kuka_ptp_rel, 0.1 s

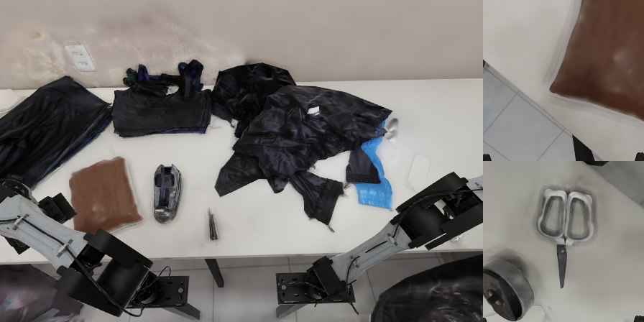R joints -67 124 111 -69 0 79, 178 -650 115, 6 -14 -99, -55 82 -15, 92. L joints 63 70 67 -69 7 20, 134 444 193, 25 21 -95, 67 -75 1, 91. Camera -120 -30 865, 54 0 -84, -2 -100 -1

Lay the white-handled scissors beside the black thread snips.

R: PTP_REL {A1 -0.65, A2 3.60, A3 3.11, A4 -1.16, A5 -0.09, A6 0.19}
R: GRIP(92.2)
L: GRIP(92.2)
